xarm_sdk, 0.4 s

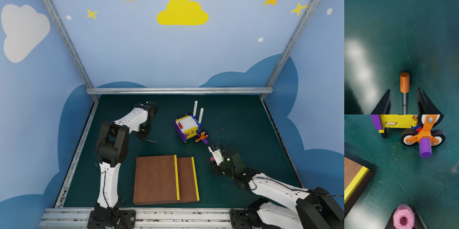R 249 -157 51, 62 35 -71, 50 -86 1, 20. L 403 216 39, 7 25 -96, 97 -23 1, 35. Camera -126 36 892, 63 1 -78, 0 -100 -1
right.set_servo_cartesian([249.2, -157.4, 50.7, 179.4, -45.1, 30.6])
right.set_gripper_position(186)
left.set_servo_cartesian([403.0, 215.7, 39.5, 179.3, -15.3, 77.2])
left.set_gripper_position(321)

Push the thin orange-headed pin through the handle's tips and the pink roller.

right.set_servo_cartesian([249.0, -157.2, 50.6, 179.3, -45.0, 30.7])
right.set_gripper_position(0)
left.set_servo_cartesian([406.3, 222.5, 19.9, 179.8, -15.2, 76.6])
left.set_gripper_position(322)
